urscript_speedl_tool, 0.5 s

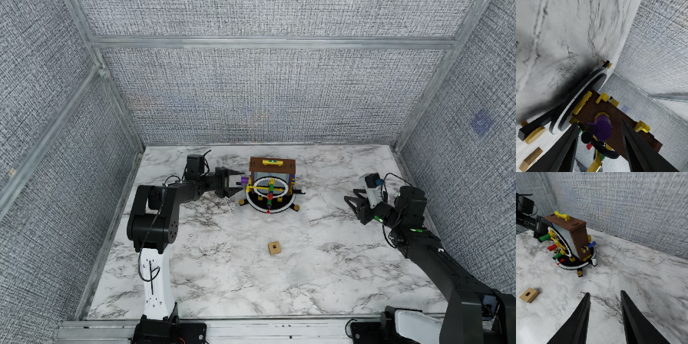R 296 707 478, -53 37 77, 82 0 57, 39. L -65 799 607, 86 36 36, 6 -77 63, 57. Camera 885, 0 78 63, 100 0 0

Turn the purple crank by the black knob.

speedl(in_tool([0.000, 0.000, 0.000, 0.00, 0.00, 0.00]), a=5) # right
rq_move(148) # right
speedl(in_tool([0.002, 0.001, -0.003, -0.04, -0.01, 0.08]), a=5) # left
rq_move(137) # left
